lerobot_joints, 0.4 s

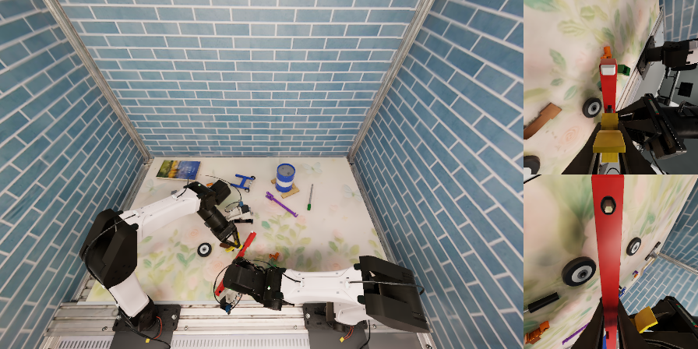R joints 79 83 40 -8 27 -85, 144 21 81, 55 46 -70, 24 71 66, 16. L joints -34 106 77 -65 45 14, 200 23 118, -43 -56 -70, -55 -45 70, 20. Camera -53 -58 801, 64 -1 -77, -1 -100 1
{"right_j1.pos": 78.5, "right_j2.pos": 83.1, "right_j3.pos": 39.8, "right_j4.pos": -7.8, "right_j5.pos": 26.5, "right_j6.pos": -84.6, "right_grip.pos": 17, "left_j1.pos": -34.1, "left_j2.pos": 105.6, "left_j3.pos": 77.5, "left_j4.pos": -65.2, "left_j5.pos": 45.1, "left_j6.pos": 13.7, "left_grip.pos": 22}

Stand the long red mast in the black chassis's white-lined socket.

{"right_j1.pos": 78.5, "right_j2.pos": 83.1, "right_j3.pos": 40.3, "right_j4.pos": -7.4, "right_j5.pos": 26.5, "right_j6.pos": -85.4, "right_grip.pos": 0, "left_j1.pos": -35.2, "left_j2.pos": 106.6, "left_j3.pos": 76.7, "left_j4.pos": -62.6, "left_j5.pos": 45.4, "left_j6.pos": 12.1, "left_grip.pos": 0}
